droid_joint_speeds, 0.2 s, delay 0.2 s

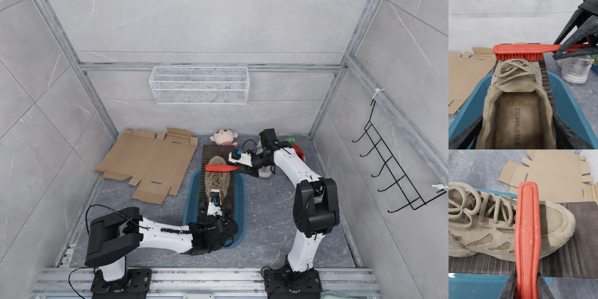R joints 11 105 84 -48 -46 -74, 377 -108 176, 11 76 -64, 99 -1 15, 19. L joints -76 104 52 16 -69 -34, 256 -27 148, 98 -2 -22, -3 -100 -1, 71. Camera -129 -52 899, 65 -1 -76, 0 -100 1

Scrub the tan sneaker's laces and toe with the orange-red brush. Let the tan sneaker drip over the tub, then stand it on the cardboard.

[-0.04, 0.55, 0.89, -0.53, -0.06, -0.06, 1.00, 0.00, 0.00, 0.00, 0.00, 0.00, 0.00, 0.68]
